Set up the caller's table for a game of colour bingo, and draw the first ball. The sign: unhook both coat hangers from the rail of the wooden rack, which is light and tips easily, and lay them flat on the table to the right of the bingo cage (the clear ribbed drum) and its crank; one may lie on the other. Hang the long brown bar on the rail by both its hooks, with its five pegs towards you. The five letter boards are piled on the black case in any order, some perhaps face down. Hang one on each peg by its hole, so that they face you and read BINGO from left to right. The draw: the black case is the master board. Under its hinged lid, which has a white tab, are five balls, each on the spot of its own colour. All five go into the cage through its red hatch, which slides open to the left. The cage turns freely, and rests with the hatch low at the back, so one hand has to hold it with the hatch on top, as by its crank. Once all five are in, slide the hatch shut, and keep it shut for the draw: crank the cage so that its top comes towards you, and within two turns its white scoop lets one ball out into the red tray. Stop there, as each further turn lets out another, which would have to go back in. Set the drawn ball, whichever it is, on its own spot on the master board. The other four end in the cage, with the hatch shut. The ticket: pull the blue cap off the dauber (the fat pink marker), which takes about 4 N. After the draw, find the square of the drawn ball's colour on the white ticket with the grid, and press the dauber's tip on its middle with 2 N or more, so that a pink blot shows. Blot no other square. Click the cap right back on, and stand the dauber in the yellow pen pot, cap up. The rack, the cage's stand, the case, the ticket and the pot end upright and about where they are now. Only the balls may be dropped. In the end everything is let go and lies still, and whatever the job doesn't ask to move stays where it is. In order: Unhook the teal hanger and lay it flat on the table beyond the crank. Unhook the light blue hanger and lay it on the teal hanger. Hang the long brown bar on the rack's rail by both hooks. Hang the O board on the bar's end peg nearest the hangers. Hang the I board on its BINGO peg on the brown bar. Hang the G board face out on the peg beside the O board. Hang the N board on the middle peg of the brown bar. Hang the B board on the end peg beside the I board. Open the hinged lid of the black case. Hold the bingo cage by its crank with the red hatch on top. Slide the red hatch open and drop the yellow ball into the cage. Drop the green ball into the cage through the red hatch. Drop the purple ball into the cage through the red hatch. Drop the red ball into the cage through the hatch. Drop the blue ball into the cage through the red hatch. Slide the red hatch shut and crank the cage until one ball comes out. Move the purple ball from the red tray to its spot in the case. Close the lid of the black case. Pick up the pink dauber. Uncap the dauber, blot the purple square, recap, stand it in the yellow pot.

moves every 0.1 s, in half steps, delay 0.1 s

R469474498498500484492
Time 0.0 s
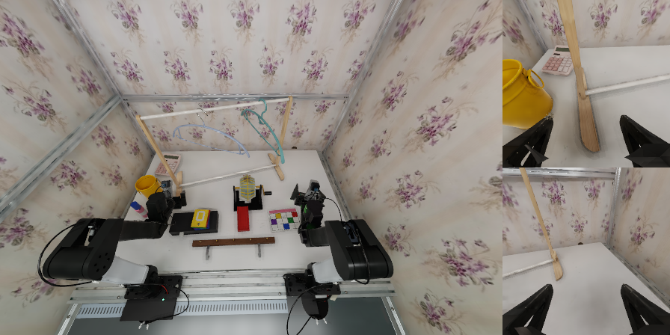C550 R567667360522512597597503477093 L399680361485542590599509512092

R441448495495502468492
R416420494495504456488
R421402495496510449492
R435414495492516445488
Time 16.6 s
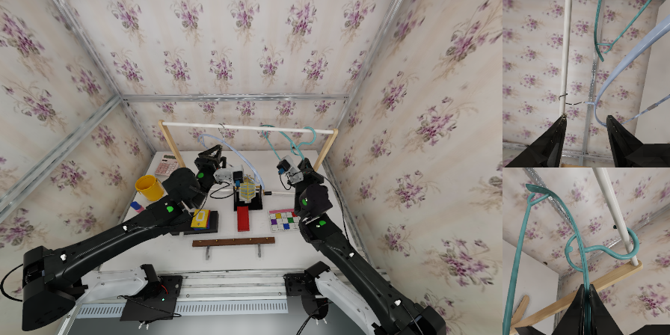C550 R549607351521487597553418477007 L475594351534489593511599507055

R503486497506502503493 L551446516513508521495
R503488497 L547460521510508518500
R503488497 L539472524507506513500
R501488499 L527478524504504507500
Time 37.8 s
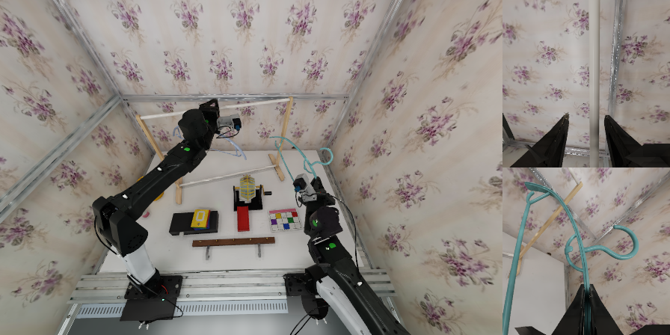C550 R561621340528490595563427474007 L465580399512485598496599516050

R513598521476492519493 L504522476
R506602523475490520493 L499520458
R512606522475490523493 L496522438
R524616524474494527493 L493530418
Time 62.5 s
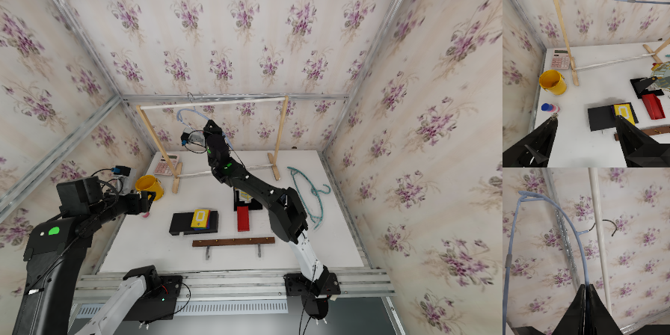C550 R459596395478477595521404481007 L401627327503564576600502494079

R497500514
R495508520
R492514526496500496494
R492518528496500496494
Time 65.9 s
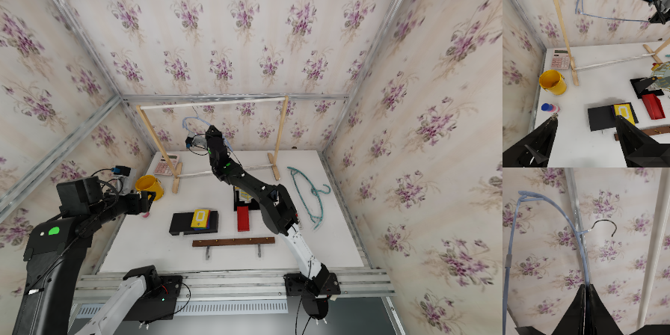C550 R456612405478482596517402486007 L401627327503564576600502494079

R510516490509500508494
R510522490509500508493
R511516472507500507493
R514508455506500506493
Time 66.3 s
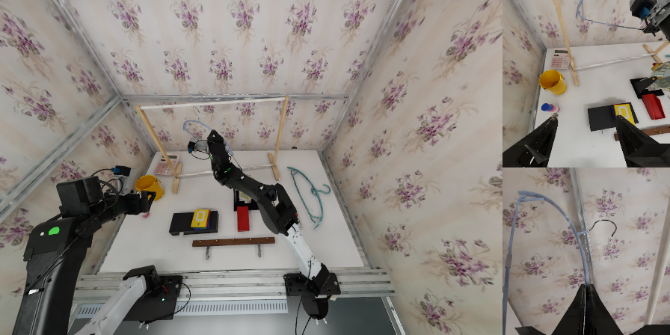C550 R456617405478481596518403485007 L401627327503564576600502494079

R516492429506500506493
R523452411510502510493
R523410391516500515493
R522392385520502520493
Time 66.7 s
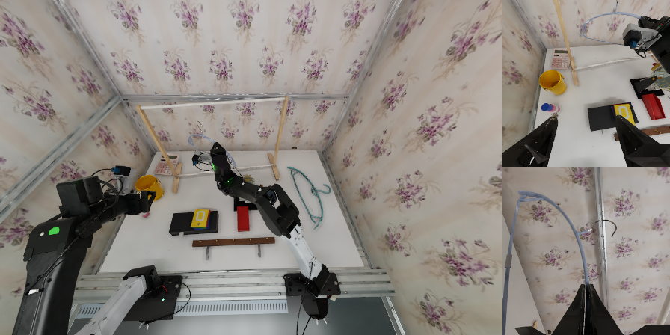C550 R458632401477488597512401491007 L401627327503564576600502494079

R532402389519504518493 L514490517507506513500
R538424398514506514493 L529478534516510527500
R558446409507508515493 L539468549523514536500
R574454418503512520493 L533464558526508539500
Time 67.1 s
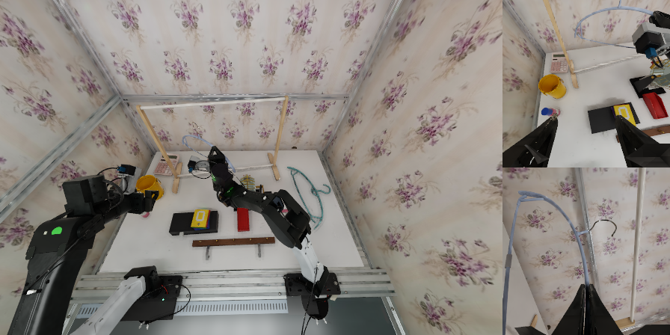C550 R459624385475482595518403486007 L404626329503563578599507490079

R568452438505510521493 L511474549520500531500
R577450449503512528493 L506478545520498528496
R587454454502512533493 L505476541520500528500
R598464451498512534493 L515474542522502529500
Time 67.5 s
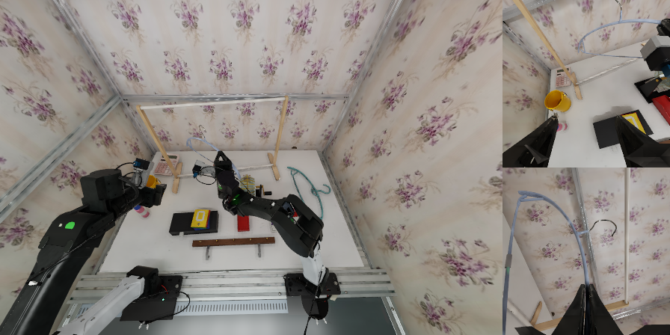C550 R468623376481483597522403487007 L410621336499554584596525485078

R580462461499510530493 L512478534516502524500
R582462462499510533493 L512480537516502524500
R590468462499510533493 L513478535517502525500
R604480459493512533493 L522474541520506528500
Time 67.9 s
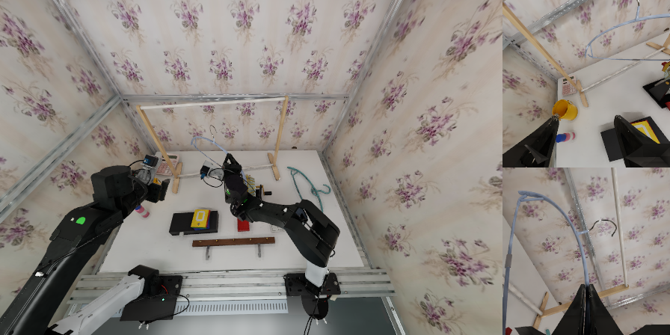C550 R477621371485484598531405489007 L413618340496548587592536484076

R586476466498512528493 L516480532517504522500
R584476468498512528493 L515480534517504522494
R587488465493510527493 L517474534519506524494
R600498460490512527493 L526472539520508528500
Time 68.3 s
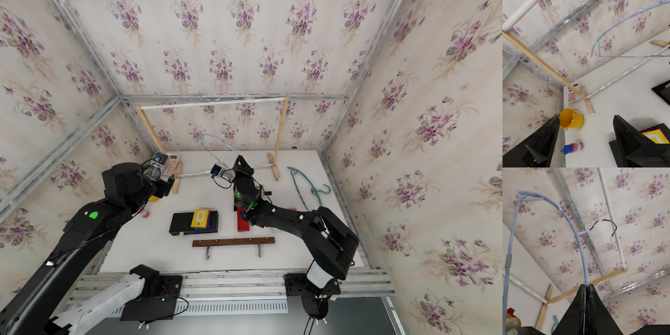C550 R490620366492485599543410490007 L417615345495541591586549483073

R582492468492510523493 L520480531514506522500
R582492468493510524493 L522478532516506524500
R583504466490510524493 L522474535519506524500
R596516462489512526493 L529472539522508527500
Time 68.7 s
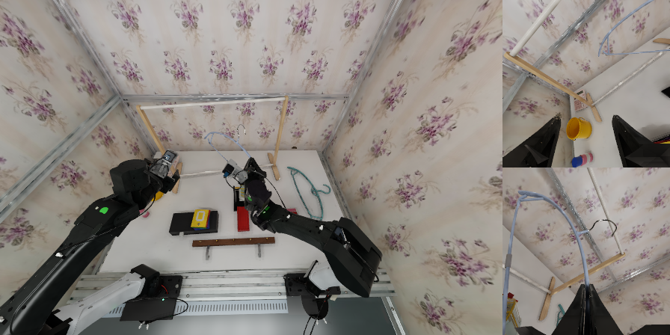C550 R502619362498488599553415491007 L421612350495534594578560483071

R575508469492510520493 L520480531516506521500
R575510469492510523493 L522478529517506522495
R577518466490510524493 L524474532519506524495
R591526461486510526493 L532472539520508528500
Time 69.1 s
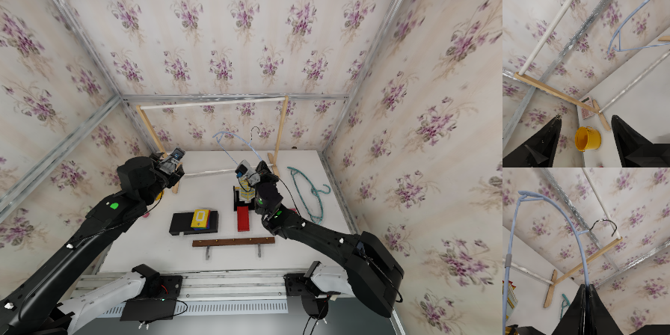C550 R512620359503492600560421492007 L424610354495528596571568484069

R597524458488510530493 L535472542522510529500
R596528459489510531493 L535468542523510531500
R589536461488508530493 L534464539524510529500
R583548463485506530493 L537464539524510529494
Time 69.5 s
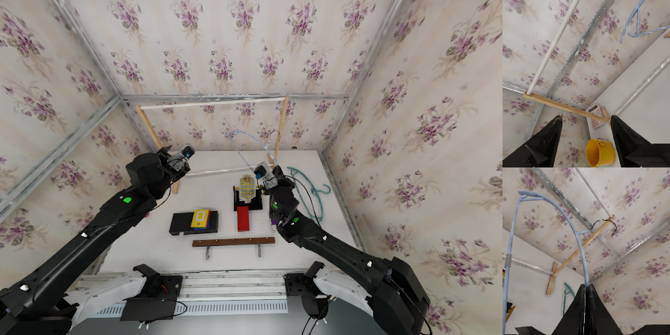C550 R526621354510497599571430491007 L429607360497519598560579486067

R580552464485506530493 L537462539526512531494
R574552464485504530493 L536462538524512529500
R572558464486504531493 L539456538524512529500
R569564464486504531493 L543454539526514531500
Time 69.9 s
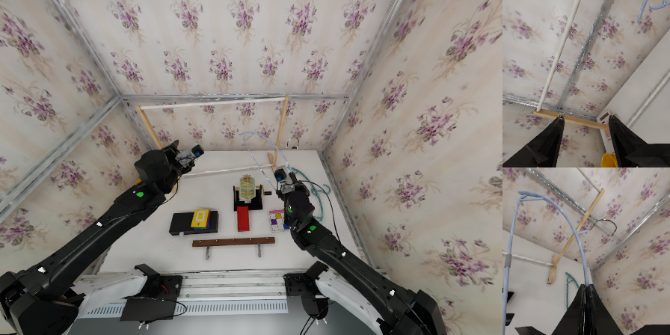C550 R540626349516503599580441489007 L434604366499510599547588491062

R563566467486504531493 L544448538526516528500
R560570467488502533493 L546442536529516528495
R559574468488502536493 L544438535530518526495
R553574468489500534493 L544440535529516525500
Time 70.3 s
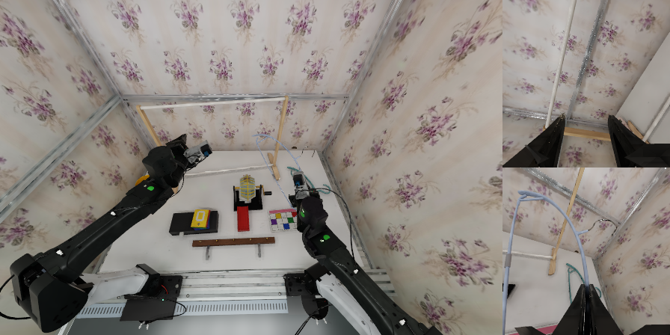C550 R554634344520511597589457487007 L439601372504502600530595497059

R549576472488500536493 L544444535529516528500
R546578475489498537493 L546444536529516528500
R542576480489498534493 L543446533527516526500
R539578485489498534493 L543446536527516526494
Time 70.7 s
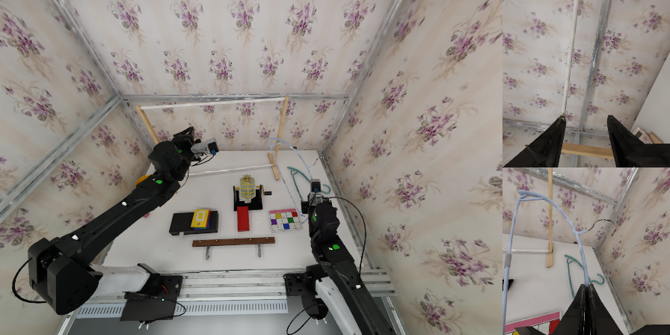C550 R565643339524519595594472482007 L446596378512494599516599505057

R537578491488496536493 L543448539526516528494
R531568494489496531493 L537452536524516524500
R530570504486494528493 L535456542522512521500
R527572512485494527493 L530460546519512518500
